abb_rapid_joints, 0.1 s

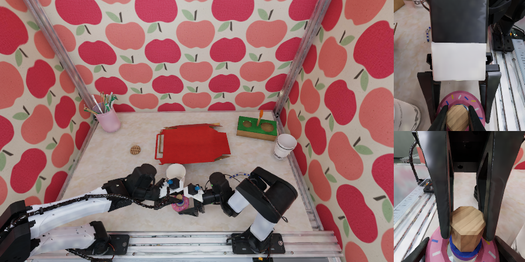R joints 42 95 13 61 -54 -17, 136 -3 84, -12 97 -21, 99 12 -1, 74. L joints -52 67 34 -8 27 20, 138 1 132, 6 -81 -59, -100 -7 0, 23. Camera -139 -82 861, 65 1 -76, -1 -100 -2
T_ROB_R: MoveAbsJ [41.6,95.0,13.0,61.0,-53.5,-17.0], vmax, fine, tool0;
T_ROB_R: g_MoveTo 73.8;
T_ROB_L: MoveAbsJ [-51.8,66.5,34.5,-8.5,27.2,20.4], vmax, fine, tool0;
T_ROB_L: g_MoveTo 22.6;

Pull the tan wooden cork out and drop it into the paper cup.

T_ROB_R: MoveAbsJ [41.8,96.2,12.5,58.1,-50.6,-16.7], vmax, fine, tool0;
T_ROB_R: g_MoveTo 62.9;
T_ROB_L: MoveAbsJ [-51.3,63.7,39.3,-14.0,27.6,20.7], vmax, fine, tool0;
T_ROB_L: g_MoveTo 11.5;
